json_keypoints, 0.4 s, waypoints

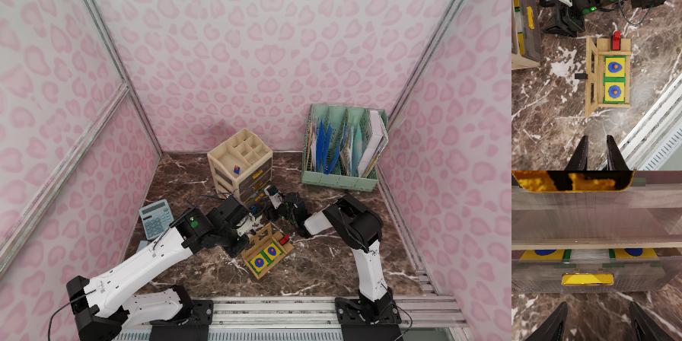R 408 17 40, 64 66 -38, 72 -70 -1, 65. L 165 106 212, 26 -32 -91, -77 -64 1, 20. Camera -117 55 887, 64 1 -77, 0 -100 -1
{"right": {"points": [331.2, -62.9, 85.9, 377.7, 46.7, 40.6, 438.9, -12.9, 39.8]}, "left": {"points": [133.4, 144.9, 321.3, 149.9, 93.4, 212.4, 180.3, 118.8, 212.2]}}

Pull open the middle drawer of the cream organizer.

{"right": {"points": [347.0, -90.6, 152.3, 387.1, 21.5, 106.7, 452.0, -34.8, 106.5]}, "left": {"points": [133.4, 144.7, 321.2, 149.6, 93.2, 212.2, 180.1, 118.6, 212.0]}}
